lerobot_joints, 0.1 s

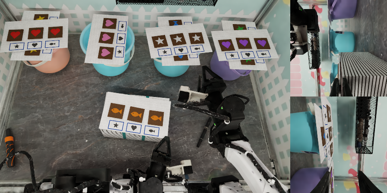R joints 8 67 29 36 -4 -89, 382 -236 247, 98 22 -2, 2 0 100, 45. L joints -88 121 48 72 -68 91, 173 -112 122, 94 -33 0, 0 1 -100, 2. Camera 3 -1 873, 42 -4 -91, -1 -100 5
{"right_j1.pos": 7.6, "right_j2.pos": 66.9, "right_j3.pos": 28.9, "right_j4.pos": 36.5, "right_j5.pos": -4.4, "right_j6.pos": -88.7, "right_grip.pos": 48, "left_j1.pos": -88.1, "left_j2.pos": 120.7, "left_j3.pos": 48.1, "left_j4.pos": 72.3, "left_j5.pos": -68.1, "left_j6.pos": 90.6, "left_grip.pos": 2}

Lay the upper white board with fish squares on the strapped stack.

{"right_j1.pos": 7.6, "right_j2.pos": 66.9, "right_j3.pos": 28.9, "right_j4.pos": 36.5, "right_j5.pos": -4.4, "right_j6.pos": -88.7, "right_grip.pos": 47, "left_j1.pos": -88.0, "left_j2.pos": 120.7, "left_j3.pos": 48.3, "left_j4.pos": 72.9, "left_j5.pos": -67.8, "left_j6.pos": 91.1, "left_grip.pos": 0}
